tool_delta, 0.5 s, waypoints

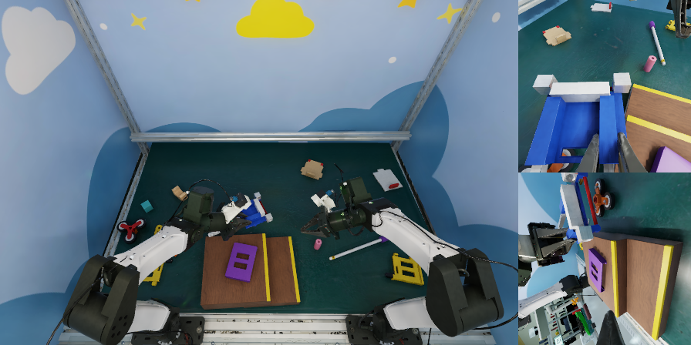R 128 734 370, -85 53 1, 53 85 -4, 0. L -49 757 416, 78 52 33, 40 -2 -91, 15. Camera 892, -1 78 63, 100 1 0

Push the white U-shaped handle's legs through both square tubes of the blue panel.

R499500501499499499500 L533424508523505493485
